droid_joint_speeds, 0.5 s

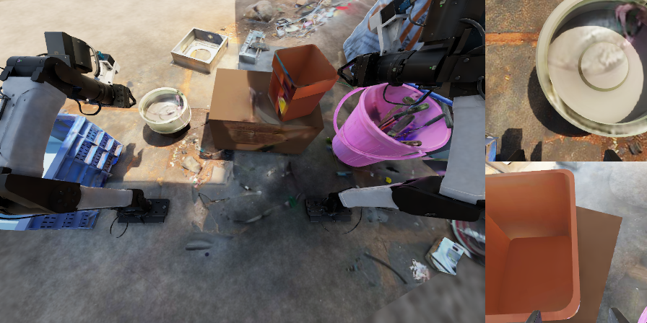R joints 18 81 120 -76 -1 2, 312 -292 431, 75 27 -61, 31 -95 -4, 45. L joints 2 80 88 -66 0 4, 338 408 265, 53 1 -85, -3 -100 -4, 50. Camera -84 16 710, 39 -5 -92, -1 -100 5

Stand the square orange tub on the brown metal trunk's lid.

[0.01, -0.22, -0.16, 0.00, 0.01, 0.00, 0.51, 0.00, 0.00, 0.00, 0.00, 0.00, 0.00, 0.47]
